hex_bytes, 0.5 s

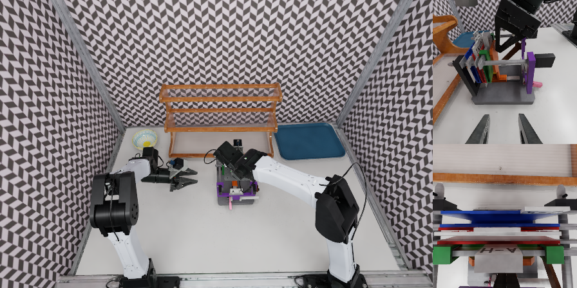R 64 750 475, 1 85 52, 100 -2 0, 0. L -103 754 454, 96 27 9, 7 8 -99, 33. Camera 875, -2 77 64, 100 2 0

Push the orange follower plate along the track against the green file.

7FE8078067E97F5806FFF800800800800800800A51
